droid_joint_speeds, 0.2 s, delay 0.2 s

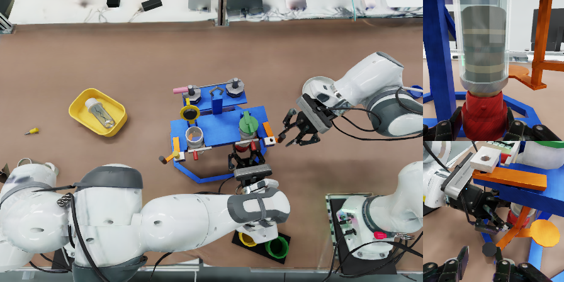R joints 106 -76 -84 -157 -49 129 -51, 246 -208 206, -32 56 -76, 87 49 0, 36. L joints -94 49 5 -95 71 97 -145, 258 -69 102, 97 17 -18, 17 -99 0, 54. Camera -14 30 934, 33 2 -94, 0 -100 -2

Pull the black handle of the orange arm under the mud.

[-0.01, 0.01, 0.00, -0.06, -0.03, 0.04, 0.05, 0.57, 0.00, 0.00, 0.00, 0.00, 0.00, 0.00, 0.00, 0.83]
